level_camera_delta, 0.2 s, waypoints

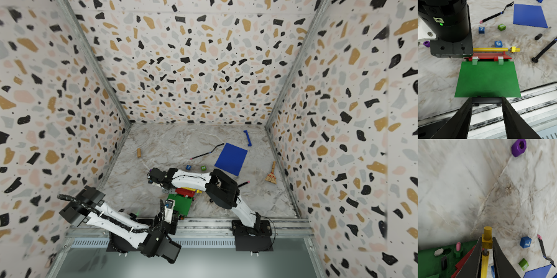R -191 830 347, -17 92 35, 12 -33 94, 16. L -146 782 182, 19 64 74, 97 -1 -24, 47. Camera 872, 3 76 64, 100 -4 0

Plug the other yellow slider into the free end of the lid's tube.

R503500499500501501484 L500500500500500500455
